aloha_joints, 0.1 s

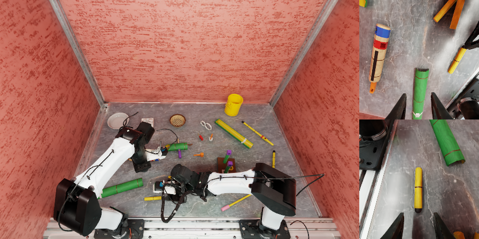R joints 66 103 53 2 -19 -21, 128 121 50, -5 70 -71, 100 9 2, 36. L joints -22 81 67 -74 1 46, 220 213 138, 2 -2 -100, -93 -38 -1, 33. Camera -116 61 883, 63 -1 -77, 0 -100 1
[-0.384, 1.415, 1.171, -1.291, 0.018, 0.798, 0.35, 1.156, 1.804, 0.928, 0.038, -0.332, -0.373, 0.38]

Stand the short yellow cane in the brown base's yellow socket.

[-0.384, 1.415, 1.171, -1.291, 0.018, 0.798, 0.36, 1.179, 1.895, 0.966, 0.095, -0.316, -0.344, 0.38]
